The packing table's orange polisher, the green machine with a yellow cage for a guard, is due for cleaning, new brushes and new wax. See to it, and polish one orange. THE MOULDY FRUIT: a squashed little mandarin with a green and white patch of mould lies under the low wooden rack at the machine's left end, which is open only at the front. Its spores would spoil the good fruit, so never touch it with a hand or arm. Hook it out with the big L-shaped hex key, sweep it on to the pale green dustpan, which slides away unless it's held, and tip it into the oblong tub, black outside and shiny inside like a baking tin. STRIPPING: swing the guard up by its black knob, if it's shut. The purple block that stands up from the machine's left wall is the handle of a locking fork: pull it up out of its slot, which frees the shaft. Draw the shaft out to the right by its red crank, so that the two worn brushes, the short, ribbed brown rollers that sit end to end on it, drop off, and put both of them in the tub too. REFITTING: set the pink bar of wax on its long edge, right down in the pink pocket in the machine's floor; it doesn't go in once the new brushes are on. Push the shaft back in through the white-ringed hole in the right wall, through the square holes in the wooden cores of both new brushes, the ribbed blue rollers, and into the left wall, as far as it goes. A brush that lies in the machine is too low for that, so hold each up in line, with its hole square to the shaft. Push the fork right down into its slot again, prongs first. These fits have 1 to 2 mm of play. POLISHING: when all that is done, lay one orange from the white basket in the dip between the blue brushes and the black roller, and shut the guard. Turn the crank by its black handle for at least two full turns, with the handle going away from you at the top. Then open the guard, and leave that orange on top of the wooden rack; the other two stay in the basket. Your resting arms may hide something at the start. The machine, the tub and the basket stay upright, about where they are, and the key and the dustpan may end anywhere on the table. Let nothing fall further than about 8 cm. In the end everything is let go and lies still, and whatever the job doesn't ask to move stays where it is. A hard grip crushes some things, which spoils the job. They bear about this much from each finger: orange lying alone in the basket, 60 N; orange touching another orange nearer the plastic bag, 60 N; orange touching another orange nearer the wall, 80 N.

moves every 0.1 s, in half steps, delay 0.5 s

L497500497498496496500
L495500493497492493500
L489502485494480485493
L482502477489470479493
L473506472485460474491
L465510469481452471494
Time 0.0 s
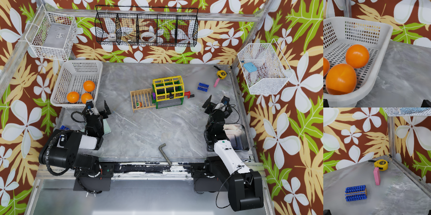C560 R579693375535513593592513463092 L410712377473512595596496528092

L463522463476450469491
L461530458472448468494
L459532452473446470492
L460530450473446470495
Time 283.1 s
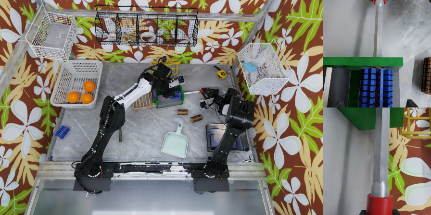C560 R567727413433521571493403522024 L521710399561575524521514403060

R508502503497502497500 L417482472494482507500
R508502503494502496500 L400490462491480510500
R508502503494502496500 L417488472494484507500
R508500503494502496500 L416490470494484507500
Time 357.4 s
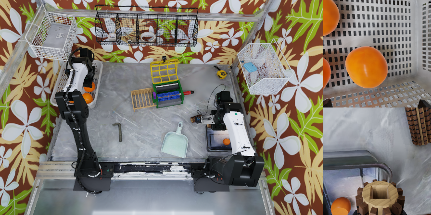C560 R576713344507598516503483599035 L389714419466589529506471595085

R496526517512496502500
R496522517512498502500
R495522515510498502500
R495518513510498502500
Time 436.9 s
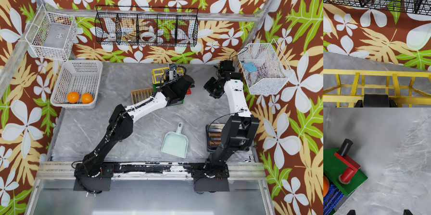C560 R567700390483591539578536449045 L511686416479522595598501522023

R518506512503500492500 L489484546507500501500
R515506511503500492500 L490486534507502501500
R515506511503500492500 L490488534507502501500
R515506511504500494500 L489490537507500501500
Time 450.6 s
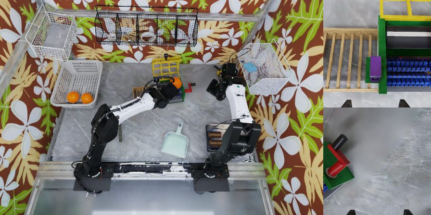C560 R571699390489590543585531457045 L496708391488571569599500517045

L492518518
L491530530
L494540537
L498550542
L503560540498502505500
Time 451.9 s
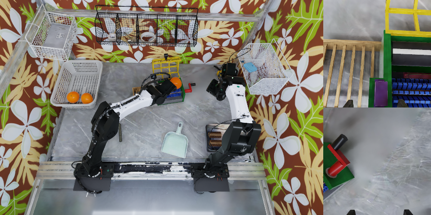C560 R571699390489590543585531457045 L492712399487570570598499519042

L506542515495502504500
L509534511
L509530511496504502493
L510528509496504502493
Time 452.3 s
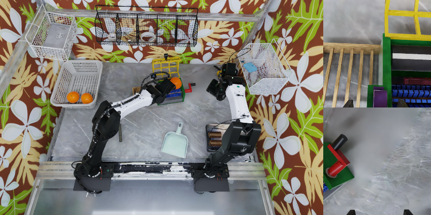C560 R571699390489590543585531457045 L492714401487570570598499519042

L508528510496502502486
L508528508497502503486
L508528508497502503486
L508528508497502503486
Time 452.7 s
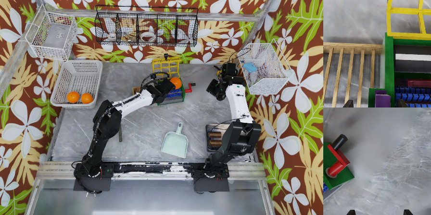C560 R571699390489590543585531457045 L492715402486570570598500519039

L506528508497502503488
L503528507496500506491
L502528506496500506491
L502528506498500505495
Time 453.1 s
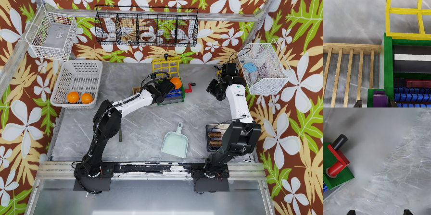C560 R571699390489590543585531457045 L492715402487570570598499519020

L500528506498500505495
L500528506498500505495
L500528506
L502528506
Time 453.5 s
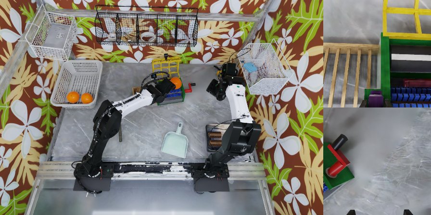C560 R571699390489590543585531457045 L493715402488571570598499518014

L500528506
L500528506
L500528506
L500526506
L500528506
L500526506
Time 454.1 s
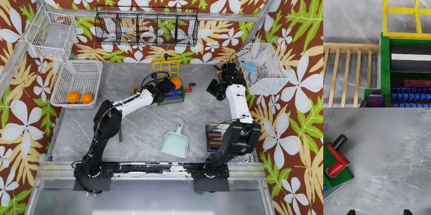C560 R571699390489590543585531457045 L493715402488571569598499518014

L500526506
L500526504
L499526498
L497526493496502502490
L495524483
L492522475495502504490
L491522467493504503490
L490520461491504504490
L487518453489504505490
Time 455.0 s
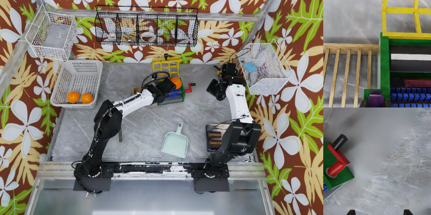C560 R571699390489590543585531457045 L493715402487571570598500518014

L484518450486504508490
L483518449484504509490
L481518443483506511490
L478516438481506512490
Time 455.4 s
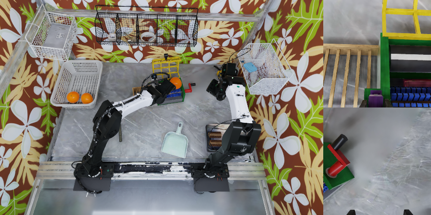C560 R571699390489590543585531457045 L493715402488569572598498518014

L479516435479506513490
L479516433478506514490
L477516429478506514490
L477516429478506514490
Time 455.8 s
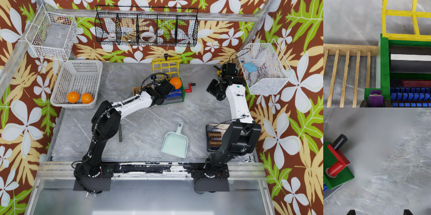C560 R571699390489590543585531457045 L493715402489567573598496518014

L478516431476506514490
L479516433476506514490
L479516433476506514490
L479516433476506514490
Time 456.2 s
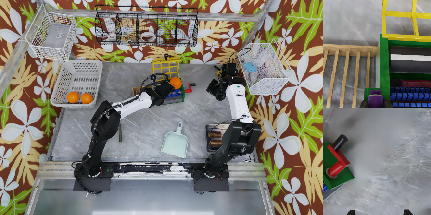C560 R571699390489590543585531457045 L493715401490567574598496518014

L479516433476506514490
L479516433476506514490
L479516433476506514490
L477516429476506514490
L476516426476506514490
L475516419476508514490
L474516416476506514490
L474516416476506514490
L476516417476506514490
L476516417476508514490
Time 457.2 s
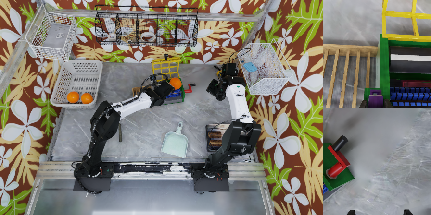C560 R571699390489590543585531457046 L493715401490566574598495518014

L476516415476508514490
L476516417476508514490
L477516419476508514490
L479516424476508516490
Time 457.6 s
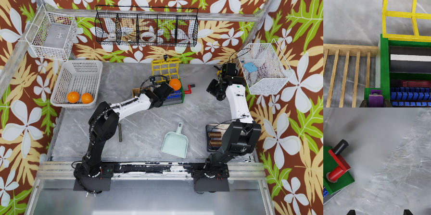C560 R571699390489590543585531457046 L492715399490567574598495518014

L481516428476508516490
L482516430476508516490
L482516430476508516490
L482516430476508516490
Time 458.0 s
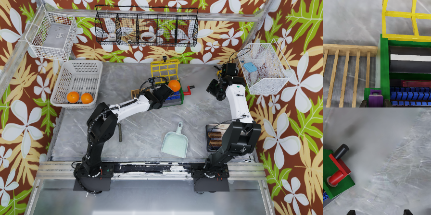C560 R571699390489590543585531457046 L491715396489567574598495518014

L482516430476508516490
L482516430476508516490
L482516430476508516490
L484516442479508513506
L486514452483506511500
L491512467488504507500
L496510480493502503500
L496508486494502502500
L498508490496500502500
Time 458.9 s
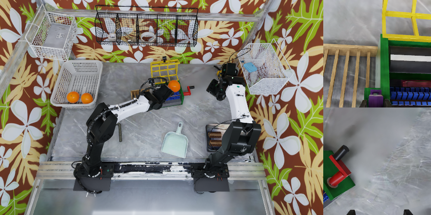C560 R571699390489590543585531457046 L491715396489567574598495519014

L500508489496500502532
L500508489496502502532
L500508489496502502519
L500508489
L502506488
L502508488
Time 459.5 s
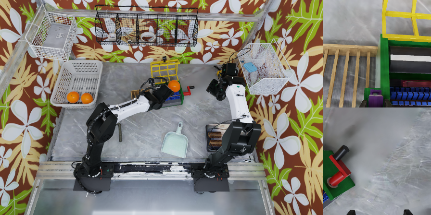C560 R571699390489590543585531457046 L491715396489567574598495519026

L503494481
L504480474
L509454464
L516426454497506499500
L534416467503518497512
L542418482506528498512
L550432501506540498520
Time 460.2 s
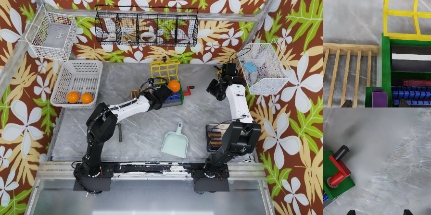C560 R571699390489590543585531457046 L490716395488568573598497519045

L564442513506550498514
L575448519507558497520
L582446525509560496513
L579448528510556494515
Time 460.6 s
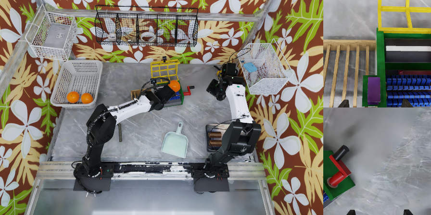C560 R571699390489590543585531457046 L493710392491568573599499513056

L572456528508550494509
L560474520507540495505
L553490513504532498500
L547494509501526497500
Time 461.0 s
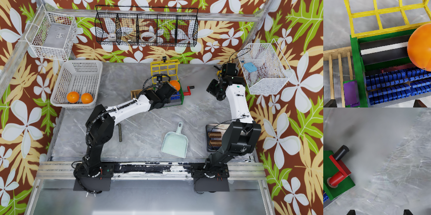C560 R571699390489590543585531457046 L502707393507568573599502489082

L543488510503520497500
L539484510504516494500
L534484510504514494500
L529484507503512492500
